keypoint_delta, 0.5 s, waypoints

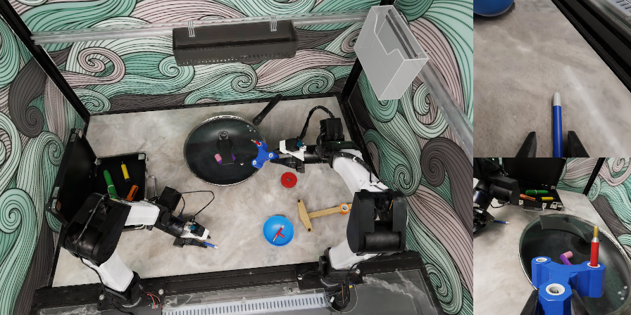R 99 760 460, -94 31 14, 6 -25 97, 24. L -131 955 249, 78 57 -26, -32 1 -95, 26. Camera 968, -2 86 52, 100 3 0

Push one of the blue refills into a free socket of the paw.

R500500500502495522499507477 L500503499499502504497502495
